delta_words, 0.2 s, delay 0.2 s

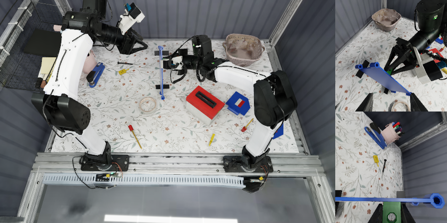R -15 631 589, -84 35 41, -1 -77 64, 20. L -100 498 554, 77 56 31, 41 -5 -91, 44. Camera 840, -1 88 47, 100 1 0

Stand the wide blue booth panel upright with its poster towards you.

R right 49 up 32 away 24 tipnear 25 cw 34 tipleft 9 close 20 L left 5 down 15 near 15 tipnear 6 ccw 1 tipleft 1
